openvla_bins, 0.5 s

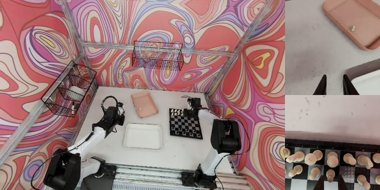R 370 158 969, 0 21 98, 100 6 -2, 20. L -152 153 852, 22 -11 97, 95 25 -19, 22. Camera 882, 3 -65 -76

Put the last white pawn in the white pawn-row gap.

85 101 110 133 115 113 54 128 128 128 128 128 128 64
